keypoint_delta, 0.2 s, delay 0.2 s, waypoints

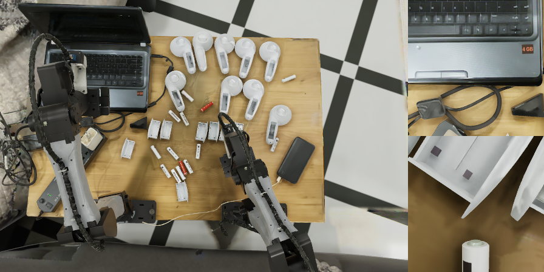R 87 1246 187, -12 94 31, 94 1 34, 25. L -292 957 300, -1 88 48, 100 2 -3, 93. Camera 1263, 0 98 20, 100 0 0

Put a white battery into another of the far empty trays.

R502500500510499506486499497 L500500500
